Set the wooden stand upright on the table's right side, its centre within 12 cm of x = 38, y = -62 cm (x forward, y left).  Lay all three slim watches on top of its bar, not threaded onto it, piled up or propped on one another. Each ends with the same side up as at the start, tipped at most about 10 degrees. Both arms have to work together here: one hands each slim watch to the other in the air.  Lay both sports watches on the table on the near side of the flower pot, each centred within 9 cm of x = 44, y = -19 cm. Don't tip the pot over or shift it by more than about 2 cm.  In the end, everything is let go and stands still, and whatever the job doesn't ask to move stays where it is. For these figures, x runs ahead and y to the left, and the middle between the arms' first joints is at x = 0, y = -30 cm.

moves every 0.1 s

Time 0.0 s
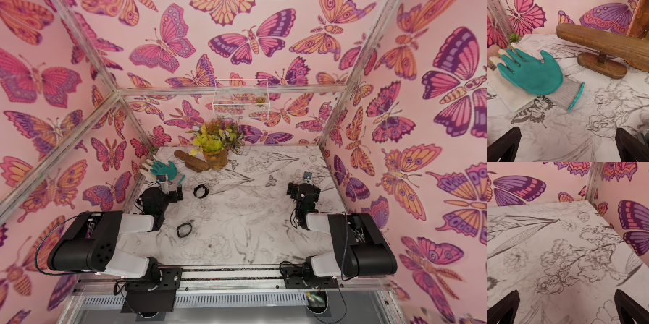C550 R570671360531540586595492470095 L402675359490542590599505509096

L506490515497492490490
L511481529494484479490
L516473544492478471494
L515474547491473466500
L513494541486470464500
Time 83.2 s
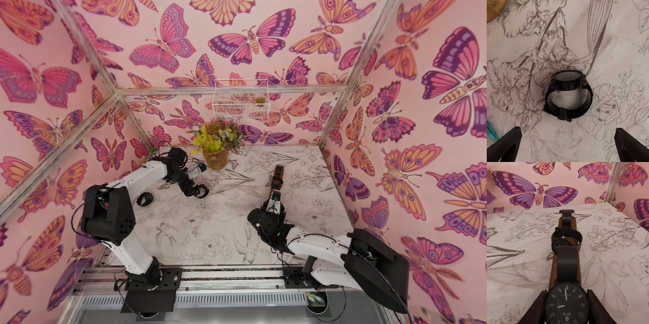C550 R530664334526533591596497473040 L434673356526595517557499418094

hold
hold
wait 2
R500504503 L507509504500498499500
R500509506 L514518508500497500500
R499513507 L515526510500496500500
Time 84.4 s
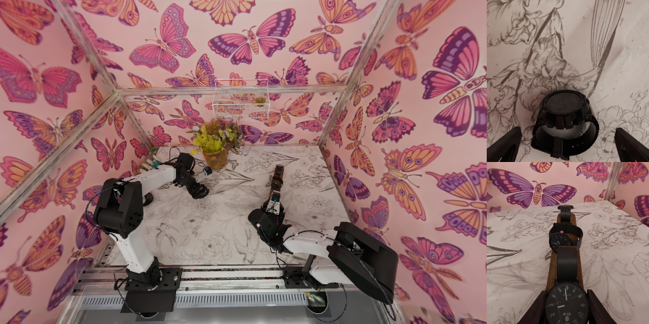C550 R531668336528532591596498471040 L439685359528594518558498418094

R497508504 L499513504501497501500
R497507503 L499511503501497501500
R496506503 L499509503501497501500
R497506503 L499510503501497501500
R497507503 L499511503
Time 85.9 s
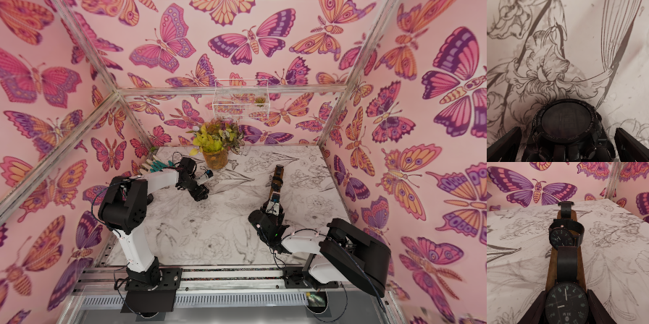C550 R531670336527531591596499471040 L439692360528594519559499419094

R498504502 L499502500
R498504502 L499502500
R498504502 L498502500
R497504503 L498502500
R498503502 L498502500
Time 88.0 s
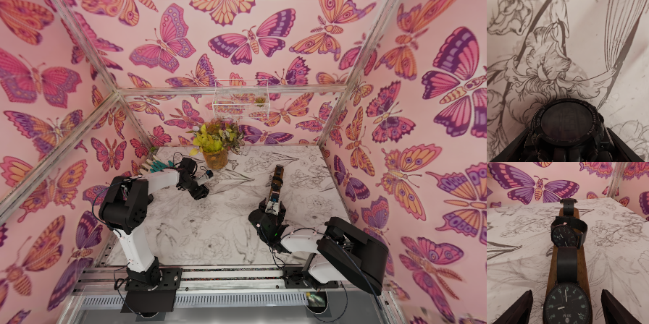C550 R530671337526532591596498473069 L439692360527594519560499420071

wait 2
R496494487 L505485503
R492488474 L511471505500501500490
R489477463 L528470511500503500490
R492469459502503501500 L543473518501504500490
R501460460501506498500 L551484518500505500490
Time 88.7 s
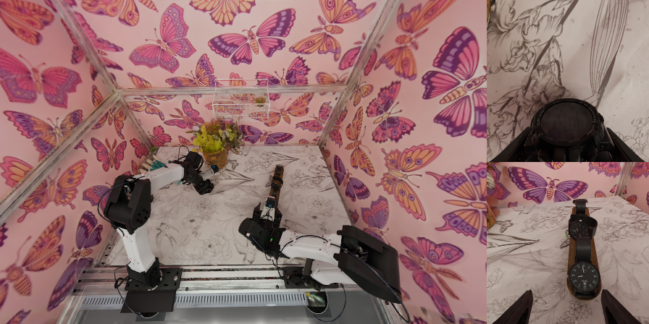C550 R522665327520535592597502478069 L449685364527594520556501417071

R510454461501507495500 L552494515498504500490
R518464472501507494500 L547498514497503500490
R521475481502506493500 L543497516498502500490
R522487489503504492500 L528503512
R517492494503503493500 L513509506
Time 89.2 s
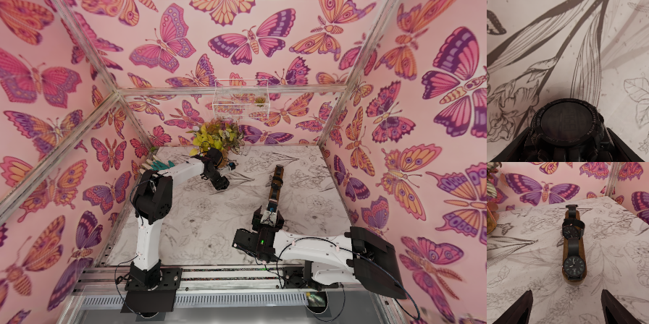C550 R523657320525537590596502472069 L467688370528595516551499414071

R510491497504501495500 L501512501
R507491498504500496500 L499512503
R505491498504500496500 L499507504
R505491498504500496500 L499503504
R505491499504500496500 L500499505
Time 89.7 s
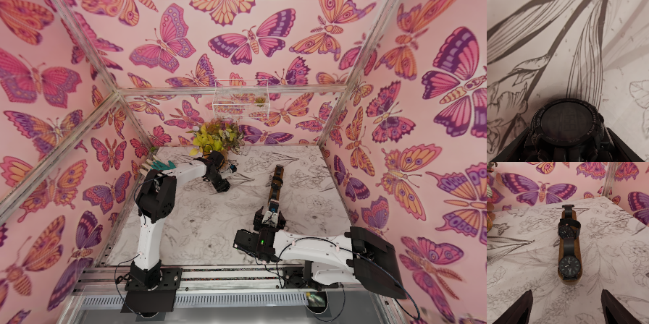C550 R524657319527537589596501471069 L468692369528595515551498414071

R504491499504499496500 L500498504
R503491499504499496500 L499498504
R503491499504499496500 L499498503
R503491499504499496500 L499498503
R503491499504499496500 L499498503
R503491499504499496500 L499498503
R503491499504499496500 L499498503
R503491499504499496500 L499498503
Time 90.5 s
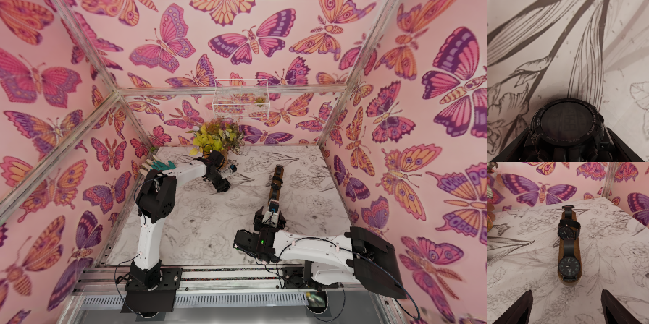C550 R524657319527536590596501471069 L468692369528595515551499414071

R503492499503499496500 L499498502
R503494499502500497500 L499498502
R502496500 L499498502
R501497500 L499498502
R500497500 L499498502
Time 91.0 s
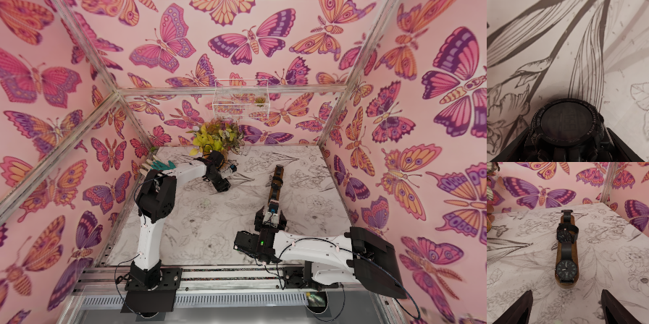C550 R525655319527533590596497472069 L468692370528595515551499414071

R500497500 L499498502
R500497500 L499498502
R499497500 L499498502
R499497500 L499498502
R499497500 L499498501
R499497500 L499498501
R499497500 L499498501
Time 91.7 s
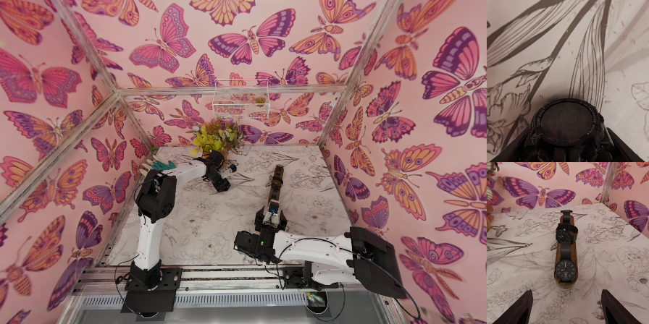C550 R525655319528533590596497472069 L468692370528595516552499414071

R499498500
hold
hold
hold
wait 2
L501499500501500500526
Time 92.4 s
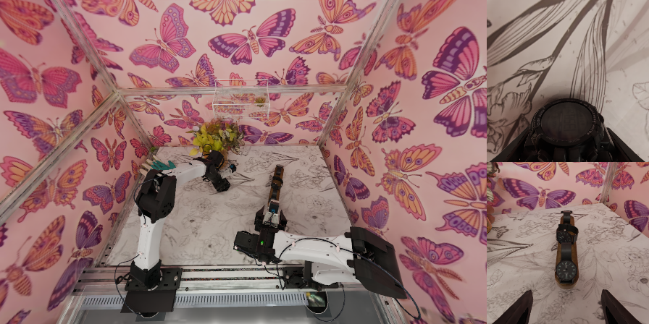C550 R525655319528533590596498471069 L468692370528595516552499415071

L501499500501500500526
L501499500501500500523
hold
hold
L500499498
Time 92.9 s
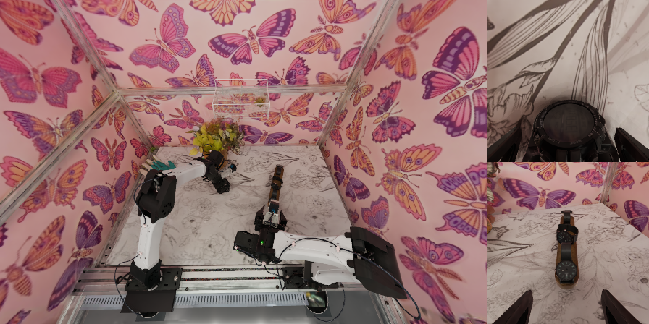C550 R525655319528533590596498472069 L468692370528595517552500415094

L499481497
L498463495
L497446494
L497432496
L479437493501503501500
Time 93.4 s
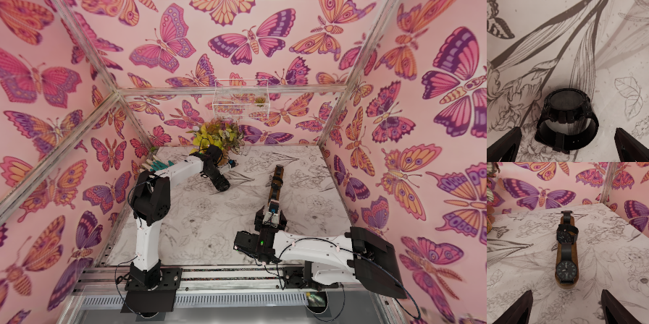C550 R525655319528533590596498472069 L467679370528594518552500415094

L459452486499505503500
L436473480497507506500
L426487478496509507500
L424495474496512508500
L428496475497514507500
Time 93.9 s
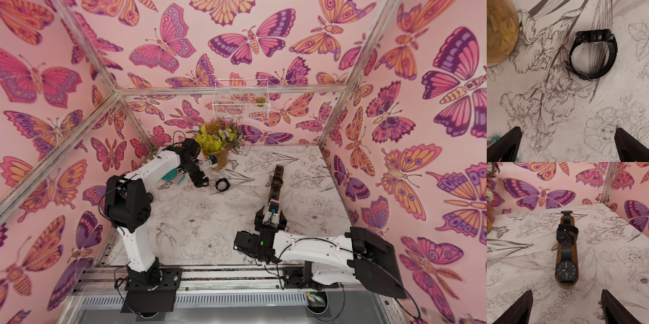C550 R525655319528533590596498472069 L441670365523596516550502414094

L430495476498515507500
L431493477498516506500
L431493477498515506500
L431494476497515505500
L431495474497514504500
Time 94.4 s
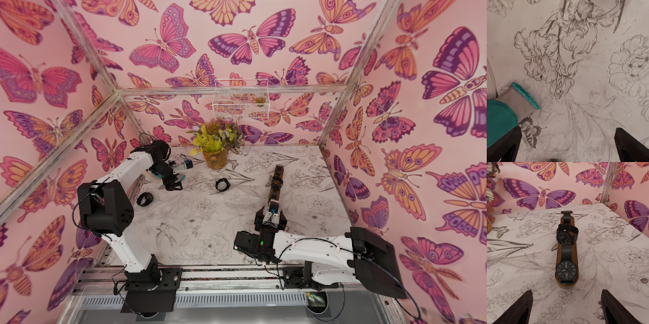C550 R525655319528533590596498472069 L411668360518597514542505410094

L432495473496514503500
L433495472496513502500
L435494472495513501500
L435493475496513500500
L435494478496512500500
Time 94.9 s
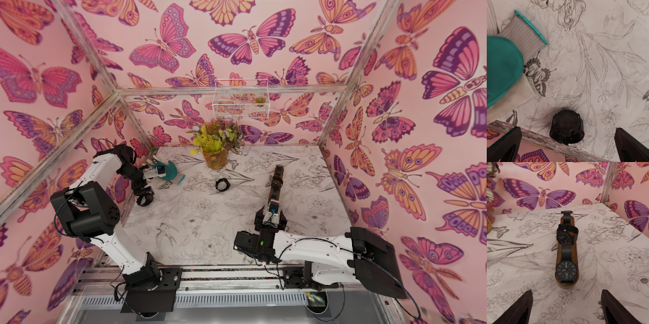C550 R525655319528533590596498472069 L380666353515598512537506407094

L437501477494512499500
L440505475492512498500
L461518480493511497500
L482531485494510497500
L500527489494509497500
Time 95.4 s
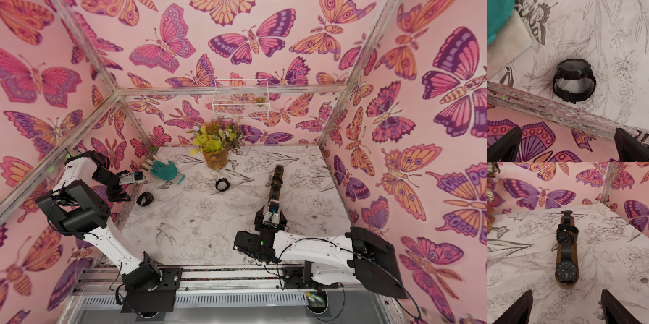C550 R525655319528533590596498472069 L358670346514599507533503406094

L507520495495508497500
L506510498497506497500
L506507498497505497500
L507507497497504497500
L507506497497503497500
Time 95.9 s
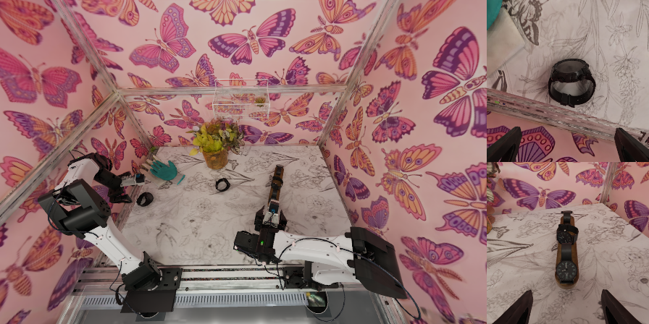C550 R525655319528533590596498472069 L358672346514599507530502405094

L507506497497503497500
L507506496497503497500
L508506496497503497500
L508507496496503496500
L508506496496503496500
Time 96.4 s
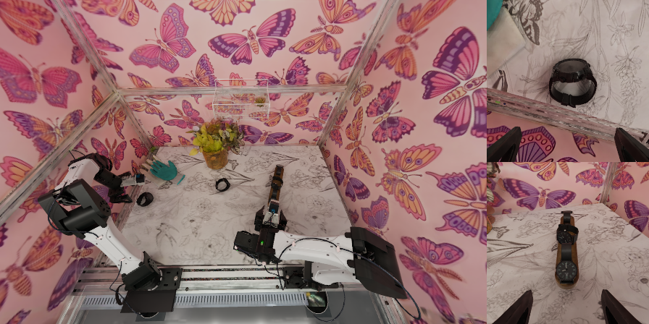C550 R525655319528533590596498472069 L358672346514599507530503405094

L508505496496503496500
L508505496496503496500
L508505496496503496500
L508505496496503496500
L508505496496503496500
L507504497497503497500
L505501498498502498500
L503498499
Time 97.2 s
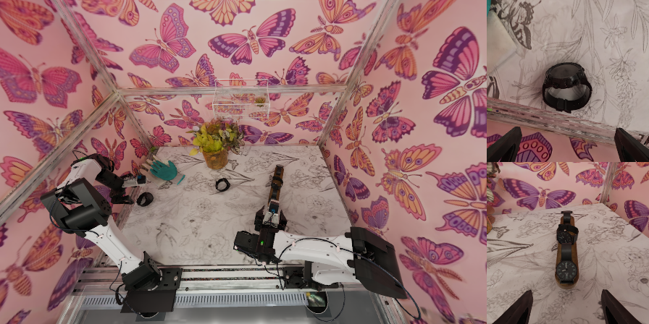C550 R525655319528533590596498472069 L360674345516599503528499404094

L502498500
L501498500
L501498500
L501498501
L501498501
L501498500
L508507503501496499500
L515517506501492499500
L519526507501489499500
L516526509502488500500
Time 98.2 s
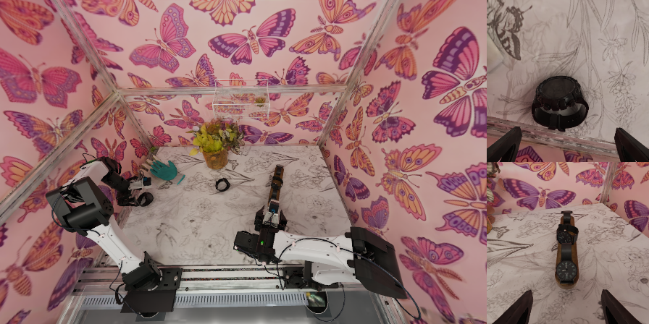C550 R525655319528533590596498472069 L365680345518598500531495405094

L507514511504490501500
L501512511505492502500
L499512509505494501500
L501515505503496500500
L501511504503497500500
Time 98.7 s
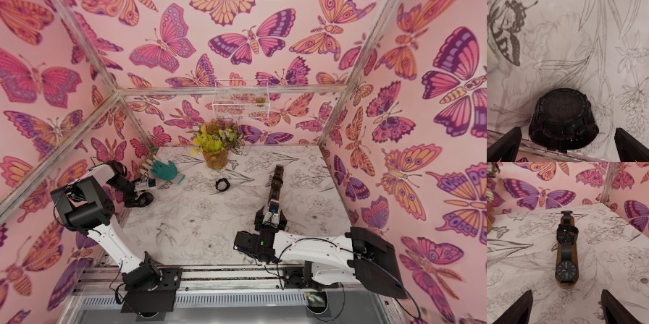C550 R525655319528533590596498472069 L365686347516599503536497407094

L501511504502497500500
L501512503502497499500
L502513503501497499500
L502514502
L502513501
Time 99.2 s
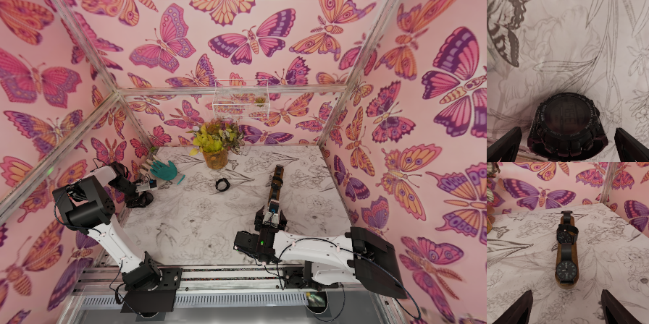C550 R525655319528533590596498472069 L365689347515599504537498407094

L502513501
L502510501
L502507501
L502505501
L502504501
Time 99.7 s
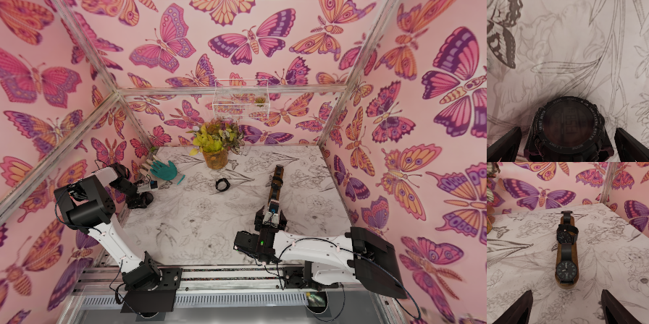C550 R525655319528533590596498472069 L365691347515599505537499407094

L503504500
L503504500
L503504500
L503504500
L503504500
L503504500
L503503500
L502502500
hold
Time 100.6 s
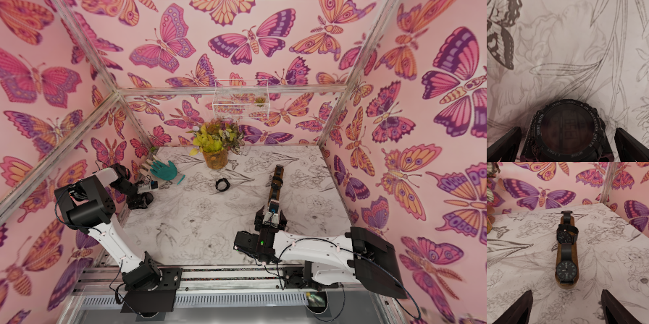C550 R525655319528533590596498472069 L365692347515599505539499408094

hold
hold
L501501500500500499460
L501501500500500499460
L500501500500500500460
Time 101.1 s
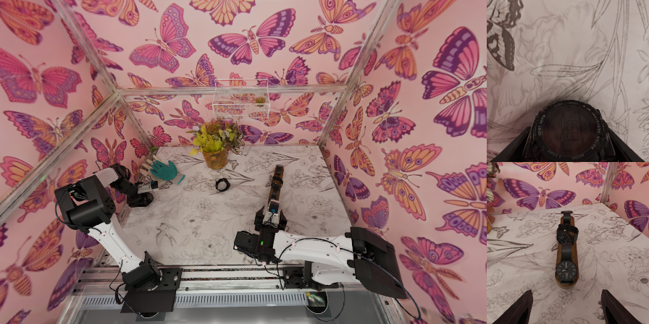C550 R525655319528533590596498472069 L366692347516599505539499408071

L500500500500500500460
L500499500500500500460
L500499500500500500460
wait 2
L500482500
L500464500
L502447500
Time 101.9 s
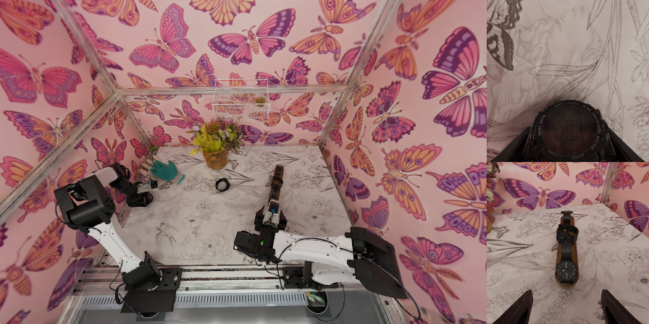C550 R525655319528533590596498472069 L366691347517599504539497408071

L502434502502498501490
L520438503502486501490
L538446503501474501490
L553464503500463500490
L558478503499456499490
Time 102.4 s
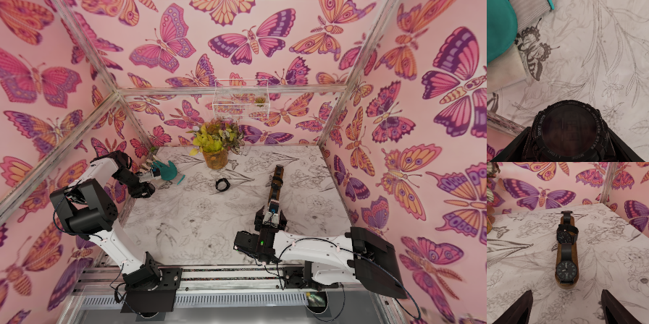C550 R525655319528533590596498472069 L378673350514599507557498418071

L554488505500451500490
L547489511502448502490
L544488515504447504490
L543485517505446504490
L543485518506445505490
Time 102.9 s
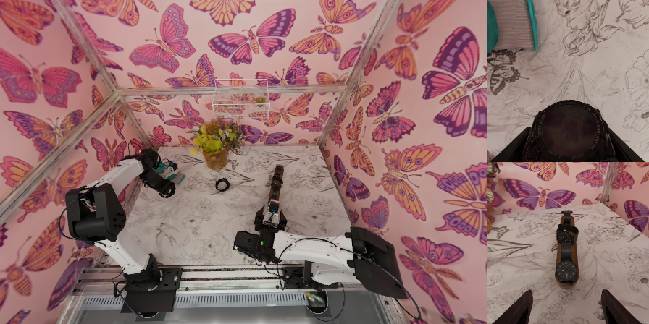C550 R525655319528533590596498472069 L401674351510599508589494454071

L542486518506445505490
L542487517506444505490
L541487518506444504490
L540488524506444504490
L538491528506444504490
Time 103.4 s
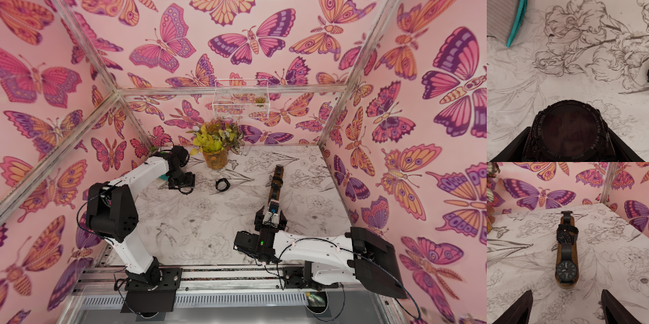C550 R525655319527533590596498472069 L426673356500599511599498516071

L535497530504444505490
L532501531503445505490
L522510529503453505490
L512518523503461505490
L499524512503473506490
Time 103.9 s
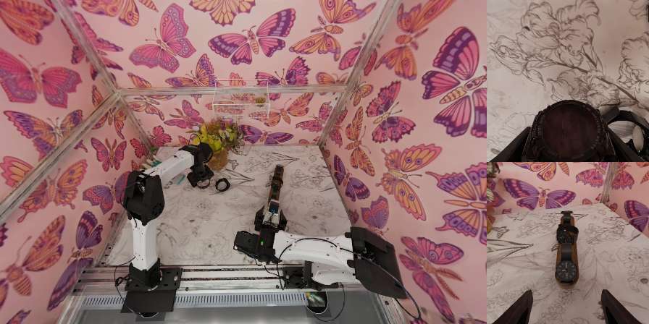C550 R525655319527533590596498472069 L441680365493599508577501564071

L494525508503483506490
L492522509505491505490
L493522509505495504490
L493519509505497504490
L494516510505498504490
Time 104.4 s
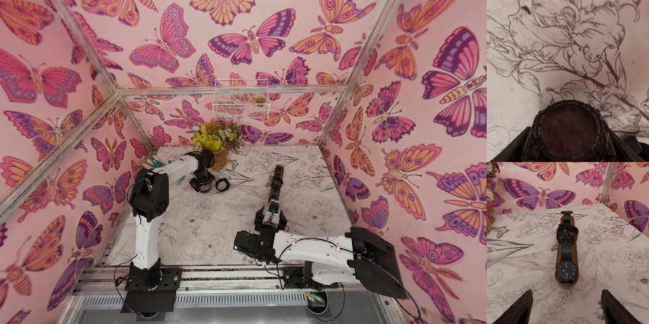C550 R525655319527533590596498472069 L441690365491599506570502572071

L494508510506499504490
L494502510505499504490
L493499509505500505490
L493497508504500505490
L492497507504500505490
